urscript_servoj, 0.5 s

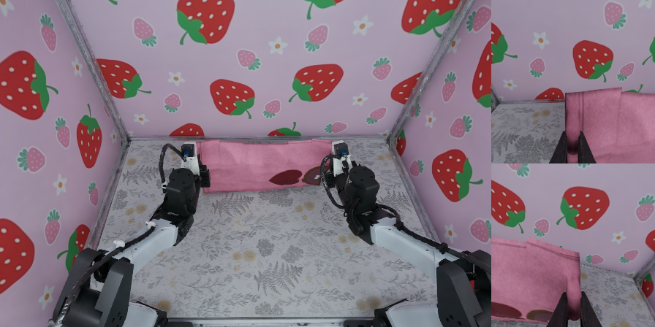R joints 19 79 42 30 15 -11, 428 -206 257, 99 6 -13, 9 -97 23, 12. L joints -19 81 41 33 -17 -1, 431 207 253, 99 -4 -11, -4 -100 -1, 11. Camera -127 62 909, 63 0 -77, -1 -100 0
servoj([0.3354, 1.3722, 0.7245, 0.5240, 0.2685, -0.2002]) # right
rq_move(224) # right
servoj([-0.3249, 1.4120, 0.7207, 0.5785, -0.2995, -0.0231]) # left
rq_move(225) # left

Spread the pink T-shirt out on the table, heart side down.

servoj([0.4426, 1.0999, 0.6677, -0.0952, 0.3330, -0.0094]) # right
rq_move(255) # right
servoj([-0.4388, 1.1486, 0.6602, -0.0465, -0.3834, -0.2122]) # left
rq_move(255) # left
